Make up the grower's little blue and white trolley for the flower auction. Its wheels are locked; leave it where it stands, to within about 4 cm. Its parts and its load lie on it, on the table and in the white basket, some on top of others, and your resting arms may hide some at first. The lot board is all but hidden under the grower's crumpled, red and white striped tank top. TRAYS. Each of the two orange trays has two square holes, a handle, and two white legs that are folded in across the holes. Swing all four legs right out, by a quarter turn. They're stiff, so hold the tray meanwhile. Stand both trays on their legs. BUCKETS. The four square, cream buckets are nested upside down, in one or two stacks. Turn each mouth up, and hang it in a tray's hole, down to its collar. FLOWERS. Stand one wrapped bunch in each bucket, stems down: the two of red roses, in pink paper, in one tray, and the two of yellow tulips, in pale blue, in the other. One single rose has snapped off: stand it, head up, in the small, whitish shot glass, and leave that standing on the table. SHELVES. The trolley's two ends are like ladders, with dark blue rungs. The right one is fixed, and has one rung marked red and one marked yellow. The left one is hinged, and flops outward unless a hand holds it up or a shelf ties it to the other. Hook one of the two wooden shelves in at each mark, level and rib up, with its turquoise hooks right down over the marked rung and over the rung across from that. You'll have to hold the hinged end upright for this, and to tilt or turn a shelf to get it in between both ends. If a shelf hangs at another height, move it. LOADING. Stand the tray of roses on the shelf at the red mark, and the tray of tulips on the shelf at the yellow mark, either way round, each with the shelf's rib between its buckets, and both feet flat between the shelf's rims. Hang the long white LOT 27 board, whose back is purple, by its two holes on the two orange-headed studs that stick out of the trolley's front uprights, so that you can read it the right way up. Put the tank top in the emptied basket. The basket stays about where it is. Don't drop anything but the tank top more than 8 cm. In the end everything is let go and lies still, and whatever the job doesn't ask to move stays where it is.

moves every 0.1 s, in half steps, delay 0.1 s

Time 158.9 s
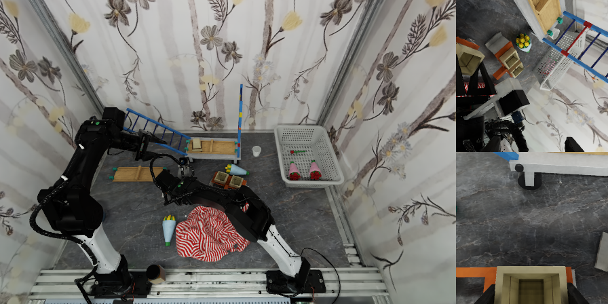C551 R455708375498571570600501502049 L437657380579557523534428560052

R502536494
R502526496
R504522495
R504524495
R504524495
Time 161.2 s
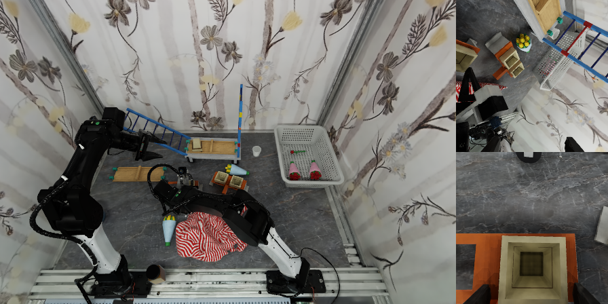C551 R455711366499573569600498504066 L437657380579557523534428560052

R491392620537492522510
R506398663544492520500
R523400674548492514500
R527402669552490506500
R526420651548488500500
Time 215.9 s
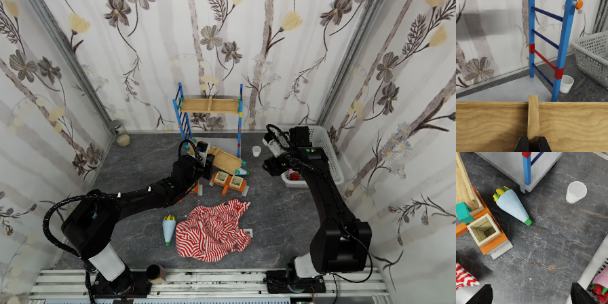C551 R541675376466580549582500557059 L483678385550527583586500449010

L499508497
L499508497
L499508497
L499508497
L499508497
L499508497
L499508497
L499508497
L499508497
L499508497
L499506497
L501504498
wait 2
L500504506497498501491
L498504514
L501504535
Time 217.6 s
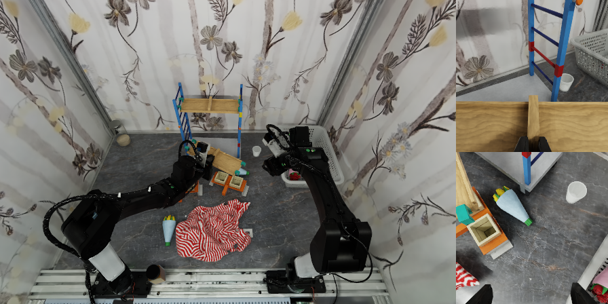C551 R541675376466580549582500557059 L483679385550528582586500449010

L503502555
L507490572
L510478576
L512472574
L513472573
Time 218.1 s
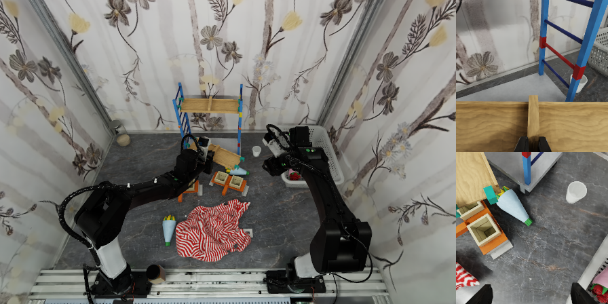C551 R541675376466580549582500557059 L482683395547530583587499451010

L512476559
L509478547504500500491
L506480526
L506480516
L504480510
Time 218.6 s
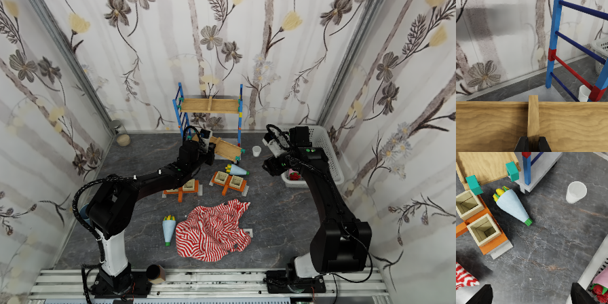C551 R541675376466580549582500557059 L483682404547530583587499451010

L504478510
L504478510
L505480509
L502488505
hold
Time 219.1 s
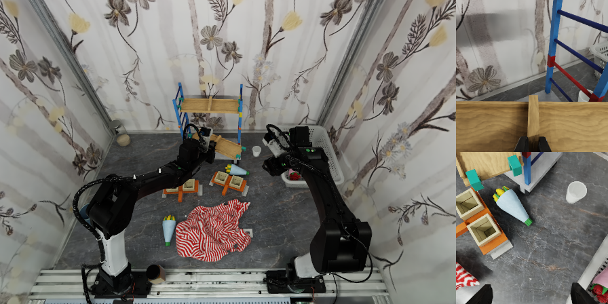C551 R541675376466580549582500557059 L484679405548528583587500450010

hold
hold
hold
hold
hold
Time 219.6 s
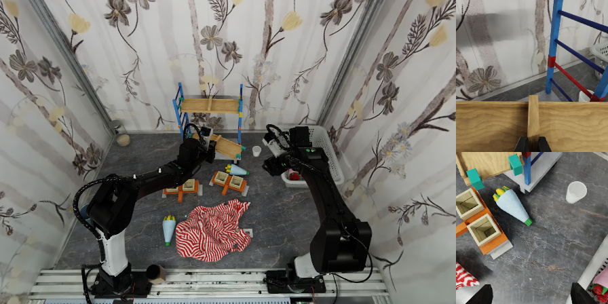C551 R541675376466580549582500557059 L484680405548528583587500450010

hold
L497498503500502500491
L492498503500506500491
L480498507500508500491
L472498510500508500491
L466498510500508500491
L467498506500510500491
L468498504500508500491
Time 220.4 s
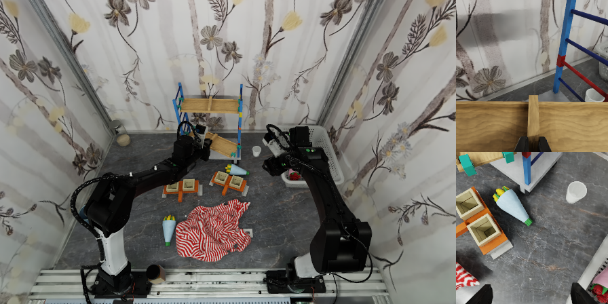C551 R541675376466580549582500557059 L478680409550528582586500448010

L469498502500506500491
L475498503500500500491
L484498502500492500491
L492498503500486500491
L494500508500478500491
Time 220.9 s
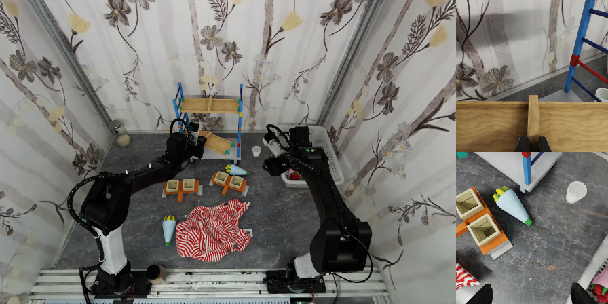C551 R541675376466580549582500557059 L472680412549528582586500449010

L495498513500474500491
L500498515499472497491
L502498516499472497491
L499500517500470496491
L497502518499470497491
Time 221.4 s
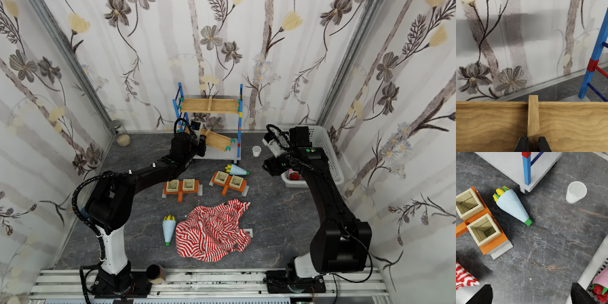C551 R541675376466580549582500557059 L472680415538528588592502460010

L496502516497470497491
L496502516497470497491
L496500514497468497491
L498502514499470497491
L502504512499470497491
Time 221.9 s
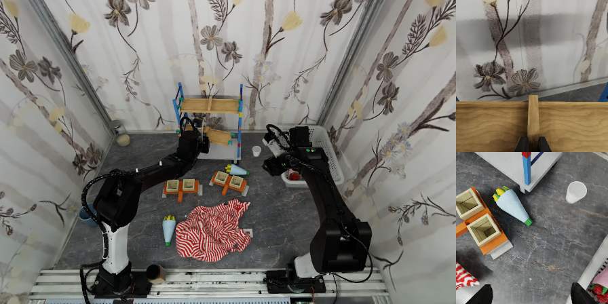C551 R541675376466580549582500557059 L472679419524528593597502475010

L504506510497472497491
L507506509497472497491
L511504509497474497491
L513504510499474497491
L518506503499480497491
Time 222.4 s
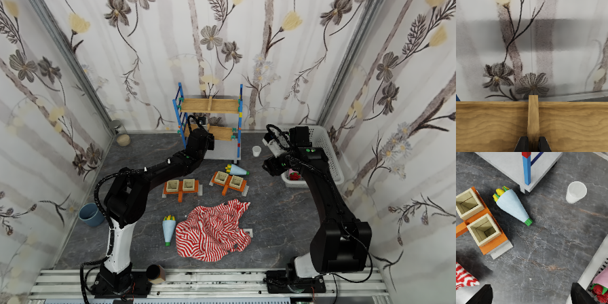C551 R541675376466580549582500557059 L475679423511528595599501488010

L522506498498486499491
L522506494496490498491
L520504493499492497491
L513504495499494497491
L505506493
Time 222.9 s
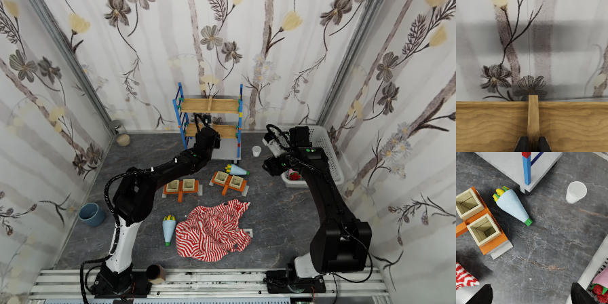C551 R541675376466580549582500557059 L480679424507527596600501492010

L502506494
L502504494
L502504494
L502504494
L502504494
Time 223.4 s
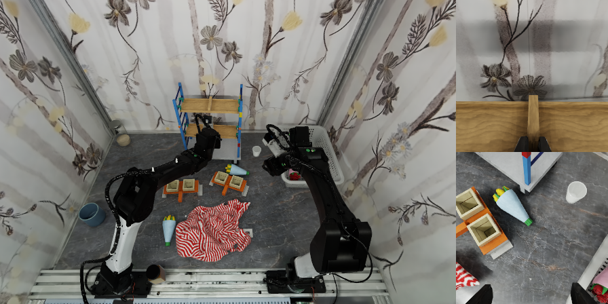C551 R541675376466580549582500557059 L480679423506527596600500493010

L502504496
hold
hold
hold
hold
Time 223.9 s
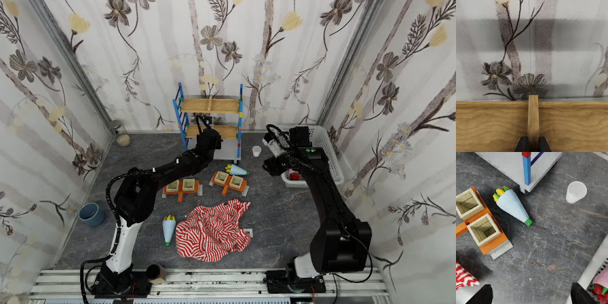C551 R541675376466580549582500557059 L480679423505528596600500495010

hold
L502502501
L503506499503500499491
L505514498
L505522498
L505528498
L504536495
L502538494
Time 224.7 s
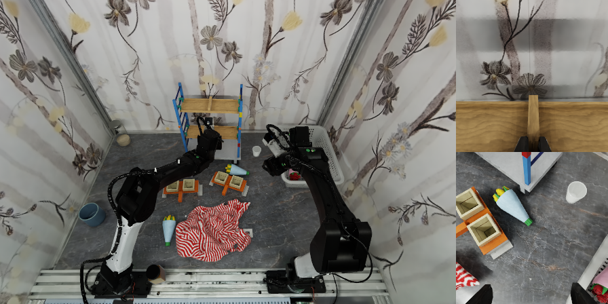C551 R541675376466580549582500557059 L481681423505527596600500495010

L500538494
L500530494
L499522493
L500518494
L500516494
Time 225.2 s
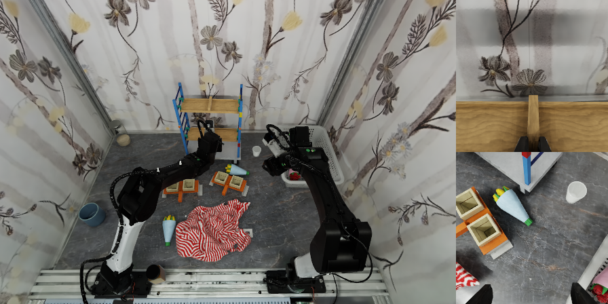C551 R541675376466580549582500557059 L481684423505527596600500495010

L500516494
L500518494
L500516496
L499508497
L499506497
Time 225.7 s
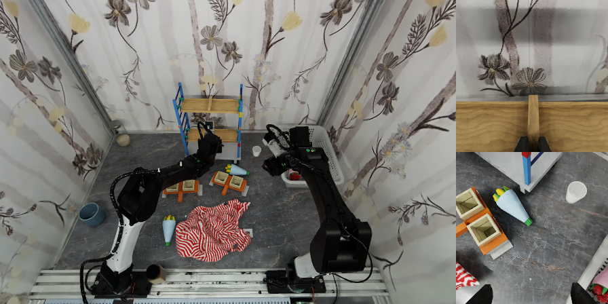C551 R541674376466580549582500557059 L481685423505526596600499495010

L499506497
L499506497
L498506499
L498506499
L499506497
L499506497
L498506499
L498506499
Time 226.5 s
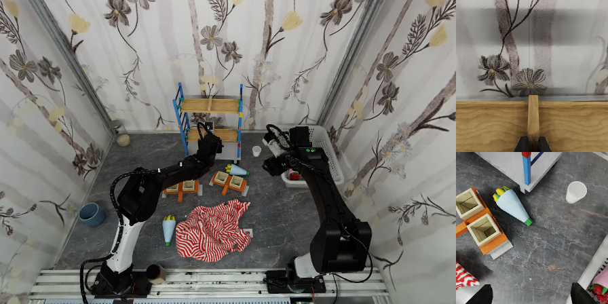C551 R541674376466580549582500557059 L481685423505525597600499495010

L500504500
L500504500
L500504500
L500504500
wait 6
R490512509495484496500
R480524516492468492500
R467548538489442489511 L499500497498500499522
R454568554486422488511 L499498493498500499522
R443592565489406489507 L496490472500500500518
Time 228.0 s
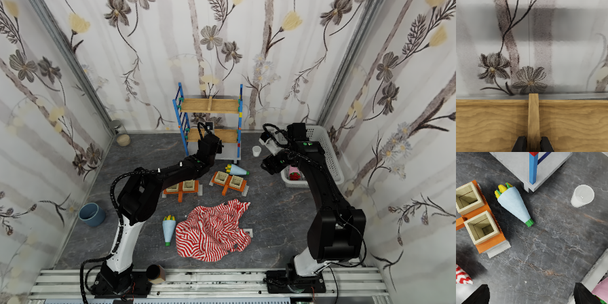C551 R539678381464583542573498568067 L481686422505527596600499495022

R438606565492396492500 L490482450
R434612555496400498500 L488476419
R434612549501408503500 L493466402
R435600525501434507500 L497462419
R438588509501456507500 L498446447510496496500
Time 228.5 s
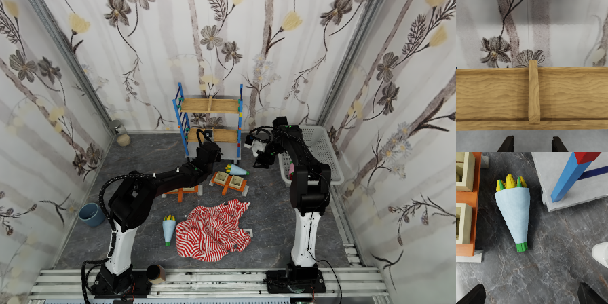C551 R530700399453587517529497596071 L481690410506533594600502493031

R450558490497474507500 L493430480516494492500
R463538485495484507500 L489430495516494492500
R478530480491492505500 L487436501516494494500
R486530477488494504500 L488442502516494494500
R488526478487494505500 L488440502518494494500
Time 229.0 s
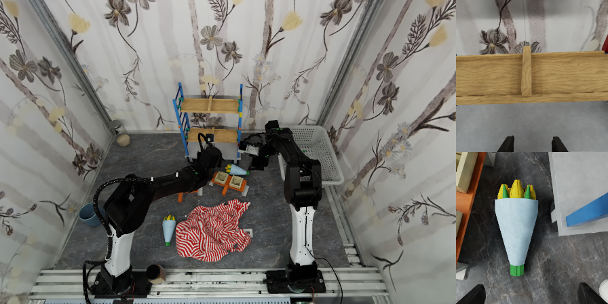C551 R524707401451586514516494598071 L482689405506535593600502492031

R487522479488494504500 L490438502518494492500
R487522479488496504500 L492442503516496492500
R487522479488496504500 L497452503514498493500
R488522482488496504500 L498472504510500496500
R490518483490496504500 L501492503
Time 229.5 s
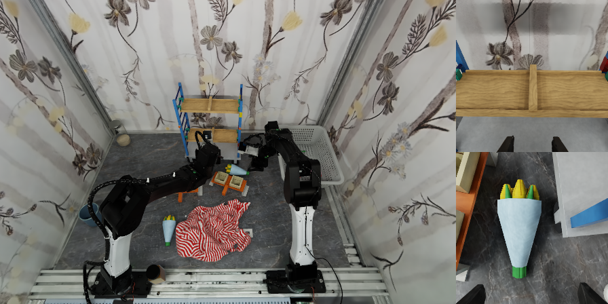C551 R524708400450586512516495599071 L480682405505529596600499495031

R495512487493498501500 L502506501
R499500493 L502508501
R500496496 L502510501
R501498498 L502510501
L502510501
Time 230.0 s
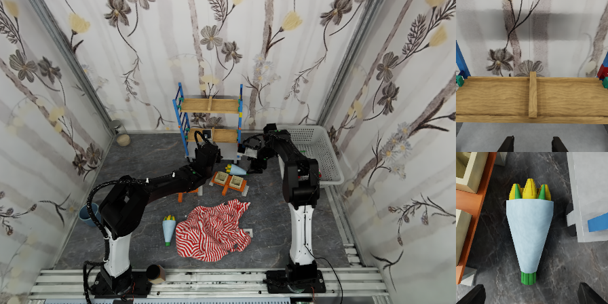C551 R523711398449586508514500599071 L480680405505526596600499495031

L502510501
R500496500 L502510501
R500496500 L503510499
R502496501 L502510501
R501494503 L502510501
R501494503 L502508501
R501494503 L503508499
R501494503 L502508501
R501494503 L502508501
R501494503 L502508501
R501494503 L502508501
R501494503 L502506501
R494504510506504500500 L502506501
R485512520508508501500 L502506501
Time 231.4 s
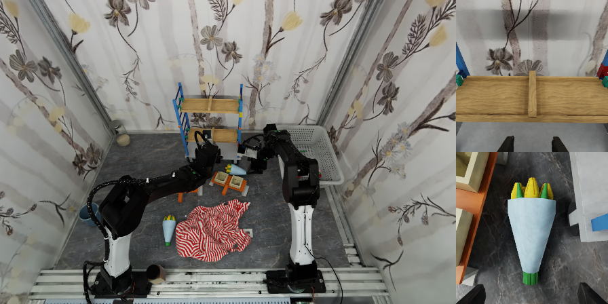C551 R523711398449586507514500599071 L481681405506527596600499494031

R473530517508510501500
R465542516506514500500
R464548513504512500500
R468544515503508499500
R480534518503508499500
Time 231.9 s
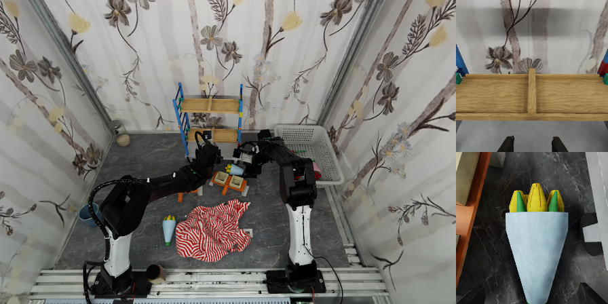C551 R517718397448585509517500599071 L481682405506527596600499494031

R488538514501506498500
R497542507497506497500
R500542500495504496500
R503542499493504495500
R504540500493504495500
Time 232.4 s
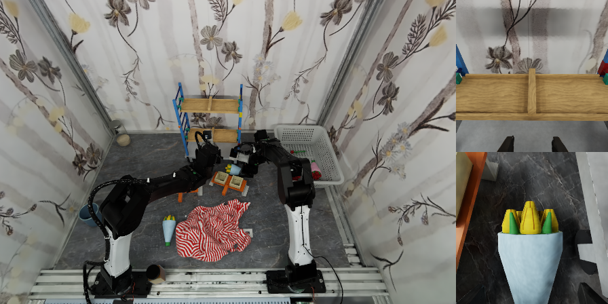C551 R514719399447584512518497598071 L481682405506527596600499494031

R504538500493504495500
R504538500493504495500
R504538500493504495500
R504534500495504496500
R504522500
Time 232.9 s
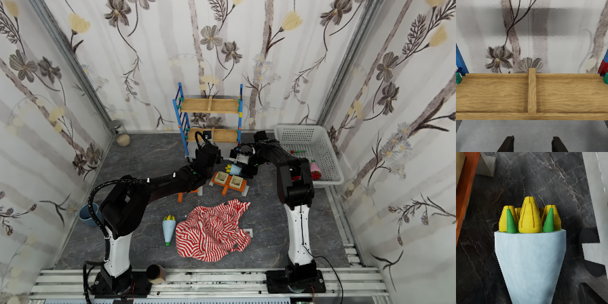C551 R514722399448585511519499598071 L481682405506527596600500494031

R502508501
hold
hold
hold
hold
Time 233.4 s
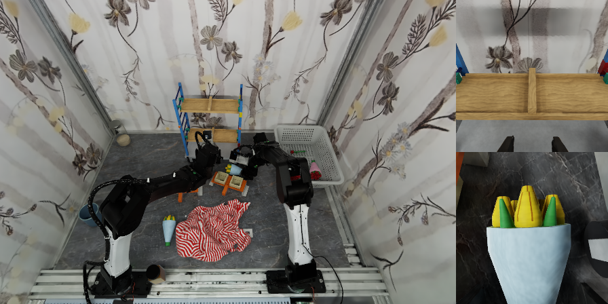C551 R514724399449586511520500598071 L481682405506527596600500494031

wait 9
L487482475497500503500
L472466452494500504500
R500498500500498500460 L449436403489504495540
R500498500500498500460 L435404360489510485540
R500498500500500500471 L443406335483520458524
R500498500498500499490 L457430333475526440500
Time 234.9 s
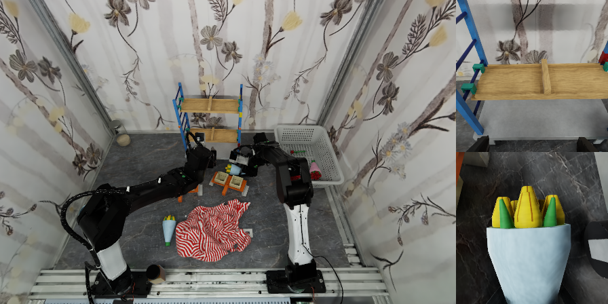C551 R514724399449586511520500598034 L473673392508533594600498492071

R502490494496500498491 L467482339463530428500
R502484490494500500491 L476524343454532427500
R504452486494500500490 L504562380451532430500
R504422486 L526574417452528433500
R511384474 L545584475461520449500
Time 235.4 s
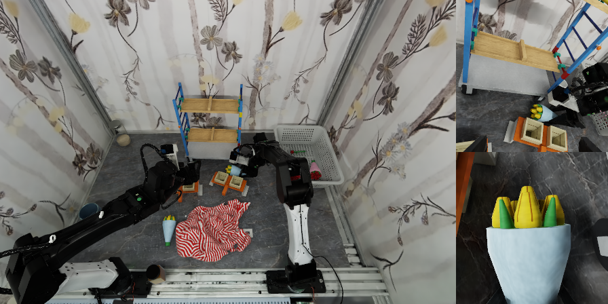C551 R515723397450586507520504598034 L466664364539537584587454481074

R521354459 L549586512469512461500
R532332433506498500490 L542562528482506475500
R539330417508498501490 L532544528491504485500
R547350398 L515516515498502490500
R547374385499500502490 L508498508501500492500
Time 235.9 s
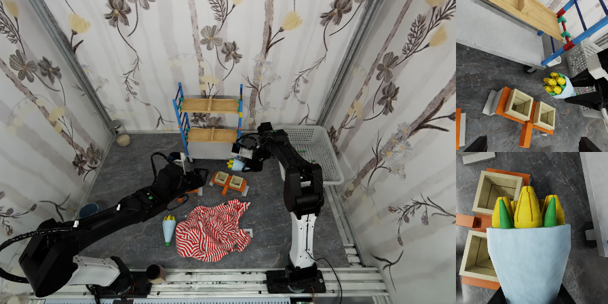C551 R517698388450586509519501598034 L473679366549547574578438488074

R529400404505498509490 L502490505503500493500
R511414427514494514490 L500490504505500493500
R458446491528484531490 L502488505505500493500
R414472546541476547490 L501490503505500493500
R373500577548464561490 L501492503504500495500
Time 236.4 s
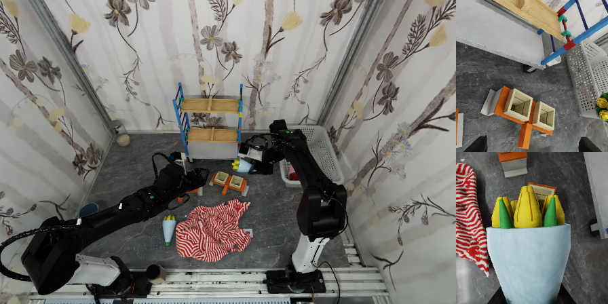C551 R520681375444582514517495598033 L473679366549546574577437488074

R348516584550456568490 L501492503504500495500
R340526563548448572490 L499494502
R342524541549444575490
R377520514537452563490
R408518497526462547490 L497506497
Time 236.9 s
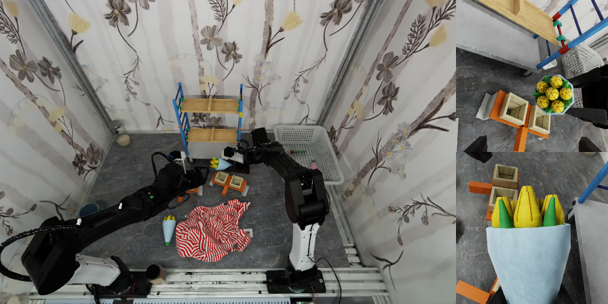C551 R493692385417554509497478597033 L473678367550544575575436487074

R450498496517476533490 L497506497
R475486498512486522490 L497506497
R488480502511492515490
R494484500508494512490
R496490498505494509490
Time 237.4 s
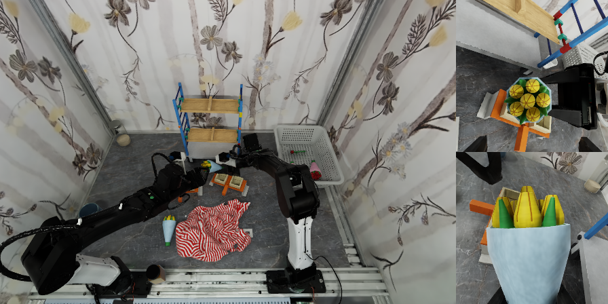C551 R484694385409541503489469595033 L473679367550544575575436487074

R497492497501496507490
R499494497502496505490
hold
hold
hold
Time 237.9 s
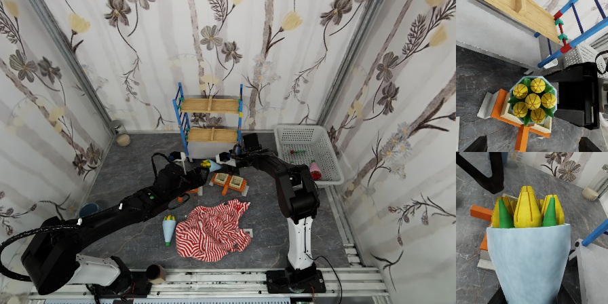C551 R484692384408538502488467594033 L473679367550544575575436487074

R502504501
R502504501
R502504501
R500504500
R500504500
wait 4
L506504516501496503500
L511506531504492506500
L522514550506492507500
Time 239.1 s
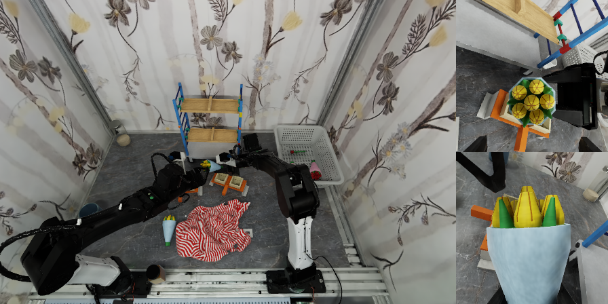C551 R484693384407538502488467594033 L473679367550544575576436487074

L535516567508492508500
L541508569509494504500
L539500564511498500500
L529492551511498500500
L523490540511498500500
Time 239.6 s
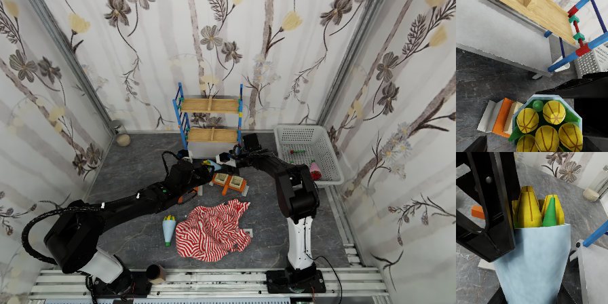C551 R484693384407538501488467594033 L478686375546548575579439491074

L516486530509498499500
L512484524509498499500
L511482522508498501500
L509484521508498501500
L509484521508498501500
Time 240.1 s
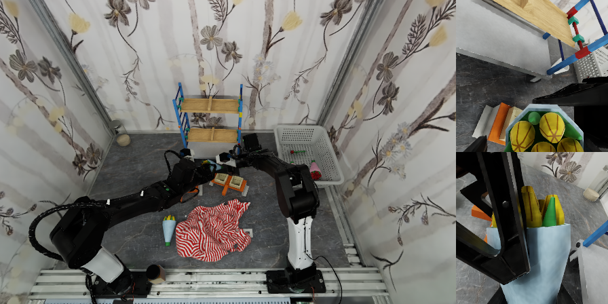C551 R484693384407538501488467594033 L479686377546547575579439490074

L509486521506498500500
L508488518506498500500
L504492510
L500498504
hold
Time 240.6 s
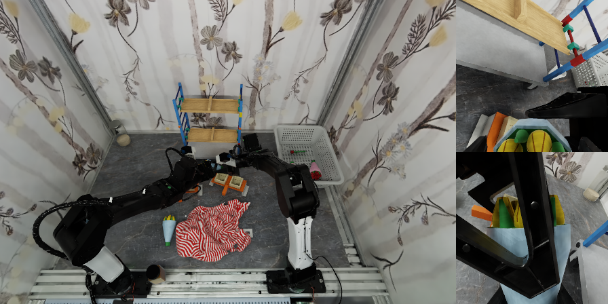C551 R484693384407538501488467594033 L480685379545545577579439489074

hold
L501502498500500500464
L501502498500500500464
L501502498500500500481
L501502498500502500489
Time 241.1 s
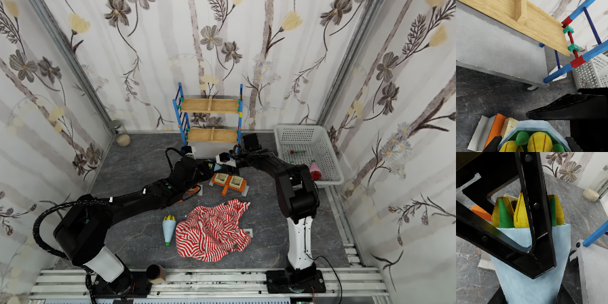C551 R484693384407538501488467594033 L480685379545544578579440489050

L501502498500502500489
L501502498498502499489
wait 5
R500500500
R504502495496500498518
R508502492494498500518
R531496487492498499514 L500506496498500504490
R554488485490500498500 L498512495498500506490
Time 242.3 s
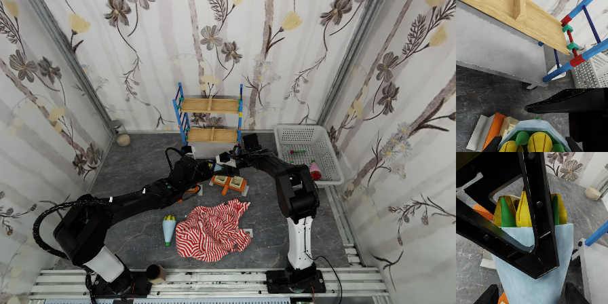C551 R484694383408539501488469594050 L480685379546545577578439489050

R590474492482510492500 L484520487493510523490
R612458497477518488500 L468528478488518538490
R625446496466534477509 L437520463485536563490
R631444492455550466509 L412496451485550578490
R631444483446560463505 L394460428488568582490
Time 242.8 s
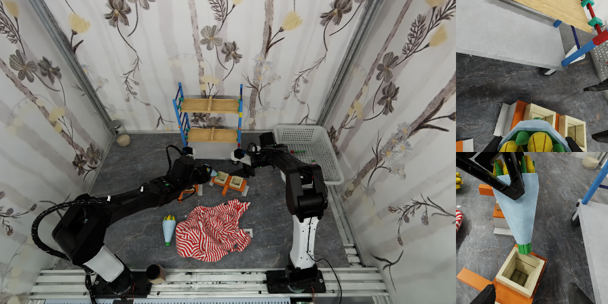C551 R504694385413548506499485599057 L474691377543558569588454484050

R632450479441568460500 L383442406488582582490
R625460511442572463500 L380444372483592577490
R622466540444576464500 L380452346478596573490
R625468569447582465500 L403468358477598562490
R630482582445590466500 L426476381479600550490
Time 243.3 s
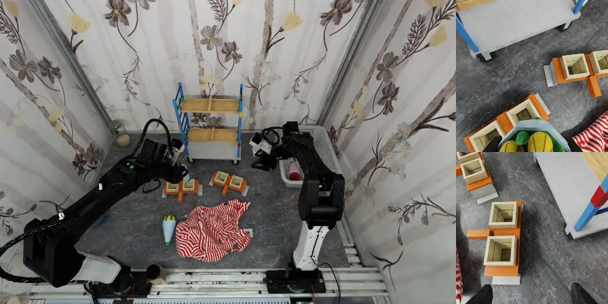C551 R529685390433570522539509592059 L451676365539578549584492446050

R649500575441600469500 L457496432480604537490
R662504565443608470500 L476516469478606528490
R673500543451614471500 L484538506479614515490
R676494530458618472500 L483544521481618505490
R670496512467616475500 L479552524492606494490
